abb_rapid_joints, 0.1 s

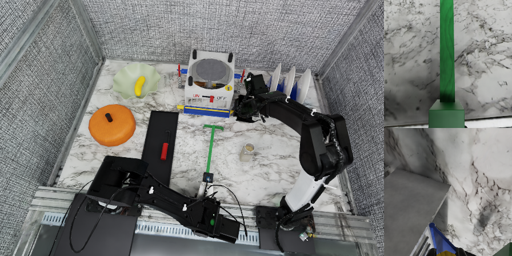R joints 21 104 70 -28 -12 111, 396 -116 95, 37 36 -85, -92 3 -39, 17. L joints -100 107 66 -53 -36 -98, 41 -14 58, 59 -5 -81, -8 -100 1, 20. Camera -161 22 871, 51 3 -86, 9 -100 1
T_ROB_R: MoveAbsJ [21.5,103.8,70.4,-27.8,-12.1,111.3], vmax, fine, tool0;
T_ROB_R: g_MoveTo 17.0;
T_ROB_L: MoveAbsJ [-100.2,106.8,65.7,-52.9,-35.7,-97.9], vmax, fine, tool0;
T_ROB_L: g_MoveTo 19.8;

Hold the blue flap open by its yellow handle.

T_ROB_R: MoveAbsJ [21.3,104.1,70.1,-27.9,-13.0,111.8], vmax, fine, tool0;
T_ROB_R: g_MoveTo 0.0;
T_ROB_L: g_MoveTo 0.0;
